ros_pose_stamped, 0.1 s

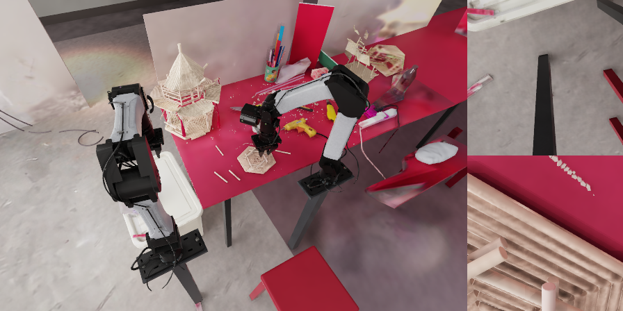R 200 -150 38, 0 0 -100, -17 -99 0, 30. L 269 253 176, -1 0 -100, -22 -97 0, 32. Camera -323 254 836, 56 -28 -78, -46 -89 0
right_pose: {position: {x: 0.2002, y: -0.1502, z: 0.0381}, orientation: {x: 0.996, y: -0.084, z: -0.001, w: 0.001}}
right_gripper: {position: 0.0302}
left_pose: {position: {x: 0.2685, y: 0.2531, z: 0.1763}, orientation: {x: -0.994, y: 0.113, z: 0.005, w: 0.001}}
left_gripper: {position: 0.0323}

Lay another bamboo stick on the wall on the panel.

right_pose: {position: {x: 0.2003, y: -0.1500, z: 0.0487}, orientation: {x: 0.997, y: -0.082, z: 0.001, w: 0.000}}
left_pose: {position: {x: 0.2683, y: 0.2532, z: 0.1763}, orientation: {x: -0.994, y: 0.113, z: 0.005, w: 0.001}}
left_gripper: {position: 0.0333}
